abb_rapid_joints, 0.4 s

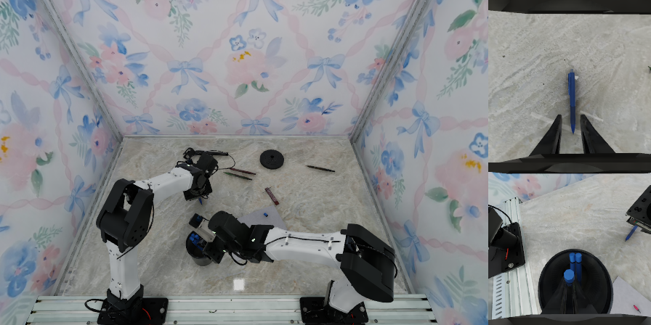R joints 66 91 55 -6 -4 4, 166 101 128, 23 71 -66, 91 -39 -11, 9. L joints -27 115 80 -39 -19 -46, 407 155 43, 37 16 -91, 37 -93 -1, 28. Camera -126 -18 888, 63 -1 -78, -1 -100 1
T_ROB_R: MoveAbsJ [66.0,91.1,55.1,-5.7,-4.3,4.0], vmax, fine, tool0;
T_ROB_R: g_MoveTo 9.3;
T_ROB_L: MoveAbsJ [-27.4,114.7,79.8,-38.9,-19.1,-46.3], vmax, fine, tool0;
T_ROB_L: g_MoveTo 27.8;

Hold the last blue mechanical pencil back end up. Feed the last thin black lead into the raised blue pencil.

T_ROB_R: MoveAbsJ [65.7,95.3,62.1,-13.6,-5.3,3.2], vmax, fine, tool0;
T_ROB_R: g_MoveTo 0.0;
T_ROB_L: MoveAbsJ [-27.3,114.6,79.7,-39.2,-18.9,-46.3], vmax, fine, tool0;
T_ROB_L: g_MoveTo 28.0;
